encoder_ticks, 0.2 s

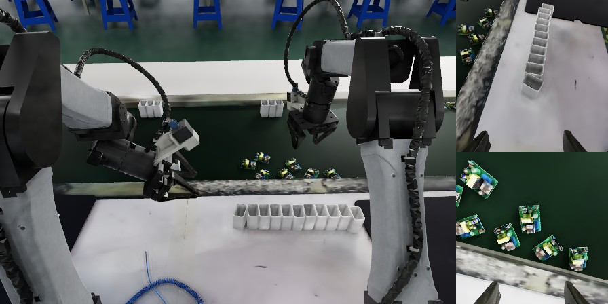R joints 0 135 115 -63 -2 -17, 485 -197 92, 12 4 -99, 28 -96 0, 56. L joints 3 106 62 -47 55 83, 313 79 132, 3 -82 -57, -98 -12 12, 63. Camera -109 11 573, 76 -1 -65, -2 -100 -1
2046,3583,3352,1330,2024,1859,56,2087,3253,2751,1510,2679,2993,63

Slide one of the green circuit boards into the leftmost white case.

2060,3710,3509,1268,2031,1837,55,2047,3384,2836,1431,2742,3182,62
